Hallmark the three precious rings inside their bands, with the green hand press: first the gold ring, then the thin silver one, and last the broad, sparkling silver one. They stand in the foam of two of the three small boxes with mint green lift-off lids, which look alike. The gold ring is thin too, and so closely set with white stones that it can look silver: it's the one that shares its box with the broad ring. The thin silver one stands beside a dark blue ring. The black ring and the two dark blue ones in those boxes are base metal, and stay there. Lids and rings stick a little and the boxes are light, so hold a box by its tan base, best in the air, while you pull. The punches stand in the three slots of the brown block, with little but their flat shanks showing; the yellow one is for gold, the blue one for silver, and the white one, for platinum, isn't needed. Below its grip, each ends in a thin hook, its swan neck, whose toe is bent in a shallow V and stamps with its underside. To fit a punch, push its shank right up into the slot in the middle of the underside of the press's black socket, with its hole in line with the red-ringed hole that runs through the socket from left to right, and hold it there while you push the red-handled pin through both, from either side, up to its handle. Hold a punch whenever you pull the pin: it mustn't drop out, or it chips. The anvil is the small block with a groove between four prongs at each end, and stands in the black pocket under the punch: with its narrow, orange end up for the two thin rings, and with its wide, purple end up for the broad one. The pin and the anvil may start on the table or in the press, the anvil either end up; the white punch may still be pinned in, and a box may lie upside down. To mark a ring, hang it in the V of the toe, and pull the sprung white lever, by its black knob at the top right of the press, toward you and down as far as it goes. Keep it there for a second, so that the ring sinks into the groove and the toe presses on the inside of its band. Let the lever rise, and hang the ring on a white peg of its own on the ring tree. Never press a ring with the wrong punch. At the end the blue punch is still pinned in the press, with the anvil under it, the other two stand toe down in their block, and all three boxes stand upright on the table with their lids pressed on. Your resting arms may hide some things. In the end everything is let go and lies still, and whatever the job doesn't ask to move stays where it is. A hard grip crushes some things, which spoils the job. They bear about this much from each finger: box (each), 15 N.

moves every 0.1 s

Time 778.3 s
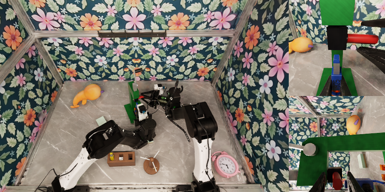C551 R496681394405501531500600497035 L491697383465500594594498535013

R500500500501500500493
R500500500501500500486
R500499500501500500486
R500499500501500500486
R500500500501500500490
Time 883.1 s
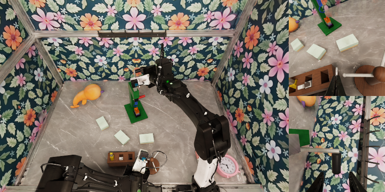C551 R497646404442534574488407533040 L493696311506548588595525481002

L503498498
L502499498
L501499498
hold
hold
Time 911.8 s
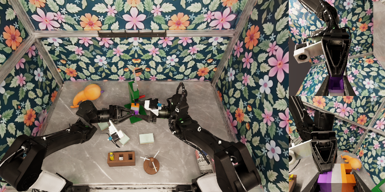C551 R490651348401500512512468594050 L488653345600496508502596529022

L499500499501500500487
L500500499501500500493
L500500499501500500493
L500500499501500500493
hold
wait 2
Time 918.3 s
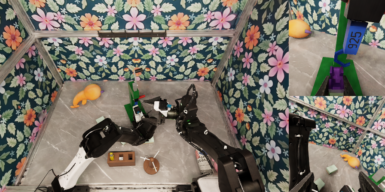C551 R499650346401498512512468594073 L487706385465512593592486536022

L504500508501502498490
L505502509500502498490
L506502507500503497490
L505501505500503497490
L506500503500503497490
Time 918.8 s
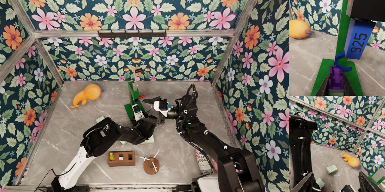C551 R499650346401498512512468594073 L487707387464512593592486537022

L507500502500503498490
L507500502500503498490
L507500502500503498490
L506500502500503498490
L505500501500503498490
L503500501
hold
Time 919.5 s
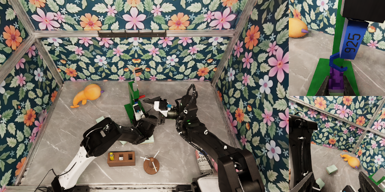C551 R499650346401498512512468594073 L488707388467512594593484534022

hold
hold
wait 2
L499504499
L499507499
L499507497
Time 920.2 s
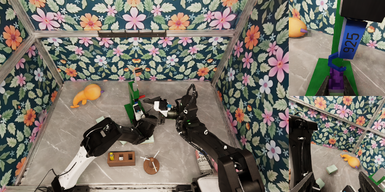C551 R499650346401498512512468594073 L488707388468512594593484534022

L498507495
L498505494
L497505492
L497504490
L495505489
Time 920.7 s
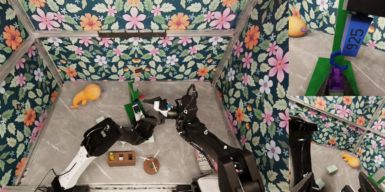C551 R499650346401498512512468594073 L488708388468512594592482534022

L494504489
L494504487498499502490
L494504486497499503490
L495505486497499504490
L496506489496499505490
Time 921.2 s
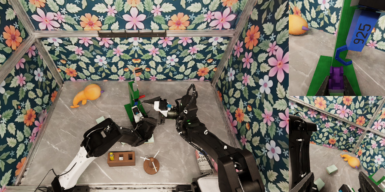C551 R499650346401498512512468594073 L487708386468512594592480534022

L497504493496499505490
L498505496494499507490
L499505498491499510490
L499505500490499511490
L499506502489499510490
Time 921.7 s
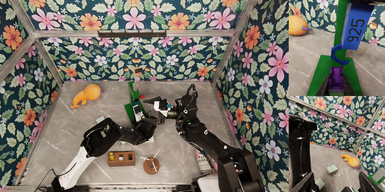C551 R499650346401498512512468594073 L488709387467515593593487535022

L500506503490500509490
L501506504491500508490
L500506503493500506490
L499505502496500503490
L499505501
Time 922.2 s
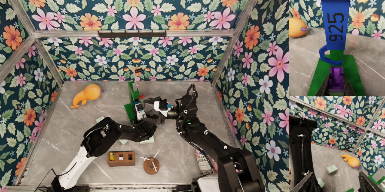C551 R499650346401499512512468594073 L489710388466520592594497535022

L499504500
L498503500
L498503500
L498502500
hold
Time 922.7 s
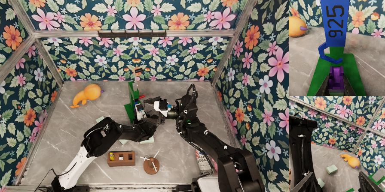C551 R499650346401499512512468594073 L489711388466520592594498535022

hold
hold
L499500500500499501526
L499500500500499501526
L499500500500499501518
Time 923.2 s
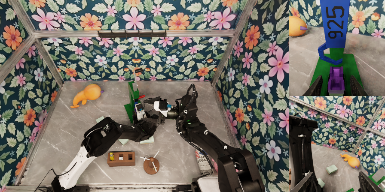C551 R499650346401499512512468594073 L489711388466521592594497535046

hold
hold
hold
L503493489
L506487479
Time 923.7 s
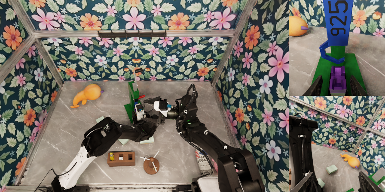C551 R499650346401498512512468594073 L488711387465521591593499536046

L509482472499500499500
L511475468
L504473470498502495500
L493473475498502493500
L475483478491503494500
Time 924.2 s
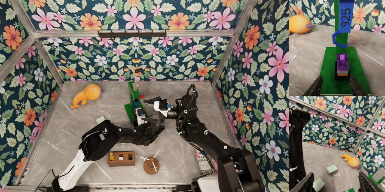C551 R499650346401499512512468594073 L490709378465524591593500536046

L462496479484505496500
L451502488476506497500
L443502497470506496500
R493517506491504493500 L441495508467507494500
R486534512481508487500 L442491511465510494500
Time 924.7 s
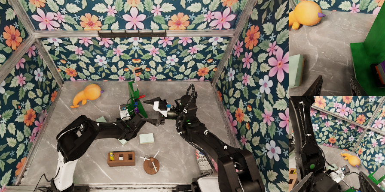C551 R498653347401502513512471595073 L465708378467551580594507535046

R480551516472513478500 L446488509467515493500
R476559519468515472500 L449487504468519493500
R477564519467517467500 L450486495471523492500
R479567516467517464500 L451483490475525492500
R484563510469517462500 L452483481479526491500
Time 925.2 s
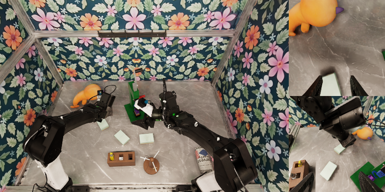C551 R487670351411540520522501598073 L436700384480576561597507523046

R487557506471516462500 L454484476482527491500
R490554502473517461500 L453486475486524491500
R493553499473518461500 L452486477489522491500
R495552494475519460500 L460487482493517491500
R497551492477520459500 L470486488496514492500
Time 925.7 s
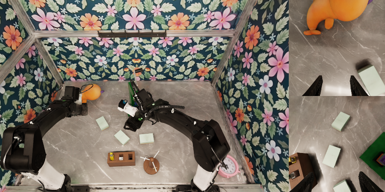C551 R478687352442580513541515590073 L408696379493587549599502511046

R497549489479521459500 L492487494500512494500
R497548486481522459500 L506484499503511495500
R495549485485521461500 L514485502504510496500
R494549485487520463500 L513484502505508497500
R493542488491516471500 L512484503505507497500
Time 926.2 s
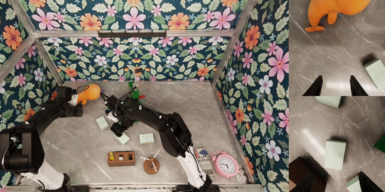C551 R468704348483599504563508577073 L405696377498589546600499506046

R493535492494513477500 L511484504505506497500
R502521495496509485500 L509485503505504498500
R506510497498506490500 L506488503504503499500
R509505497498504494500 L504494502
R506504498499503495500 L503499501
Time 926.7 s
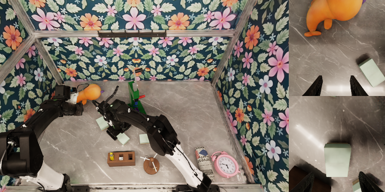C551 R466710347497600501570501572073 L407692378502586550600497502046

R503503499499502497500 L502501501
R502503500499501497500
R501504500
R502506499
R502506498
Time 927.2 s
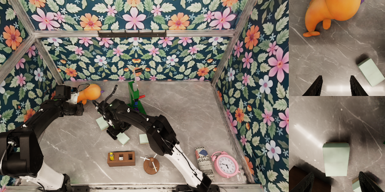C551 R466710348499600501570500571073 L407692378502586550600497501046

R501504499
R500502499
hold
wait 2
R498509500
R497518500501499501500
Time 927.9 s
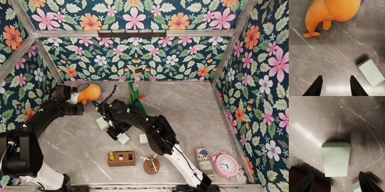C551 R467712347500600501570500571073 L407691378502586551600497501046

R498526500
R499529499
R498519501
R496510502
R496505502
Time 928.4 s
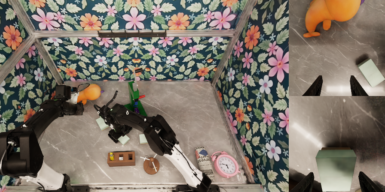C551 R467719347500600500570499571073 L407691378502586551600497501046

R498504501
R500504500
R500504499
R501503499
hold
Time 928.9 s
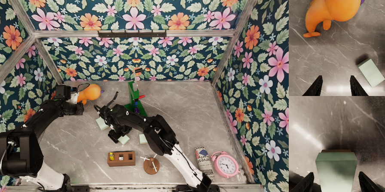C551 R467720347500600501570500571073 L407691378502586551600497501046

hold
hold
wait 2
R500499500500500500495
R500499500500500500495
R500499500500500500495
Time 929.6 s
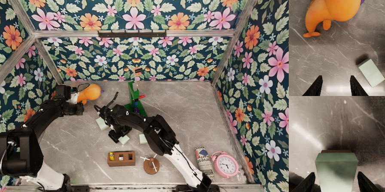C551 R467720347500600501570499571069 L407692378502586551600497501046

R500499500500500500495
R500499500500500500495
R499499500500500500495
R499499500500500500495
R499499501500500500495
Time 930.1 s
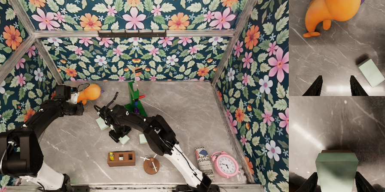C551 R467720347500600501570499571060 L407692378502586551600497501046

R499499501500500500495
R499499501500500500495
R499499501500500500495
R499499501500500500495
R500500500500500500495
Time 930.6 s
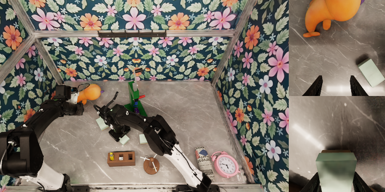C551 R466719347499600501570499571052 L407692378502586551600497501046

hold
hold
hold
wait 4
R497488500500500502495 L517492498506505491524
R494475500500499503508 L535483495513511483524
